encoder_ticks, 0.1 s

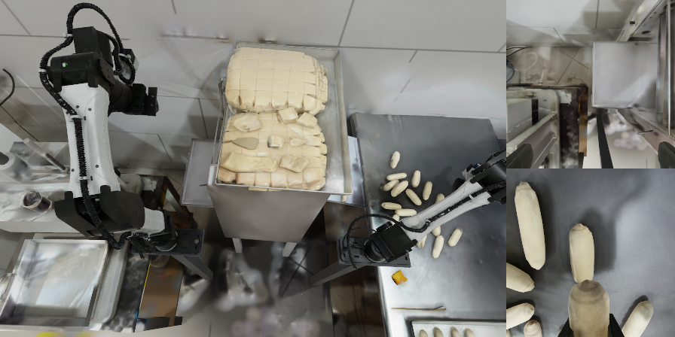R joints -60 139 90 -40 -2 -36, 222 -678 92, 4 0 -100, -40 -92 -1, 21. L joints 14 77 97 -84 5 12, 273 363 487, 45 2 -89, 1 -100 -2, 94. Camera -183 43 1047, 46 2 -89, 5 -100 0
1371,3628,3067,1597,2031,1640,21,2207,2925,3153,1096,2106,2187,94

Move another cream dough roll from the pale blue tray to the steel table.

1351,3712,3173,1547,2040,1613,19,2207,2925,3153,1096,2106,2187,94
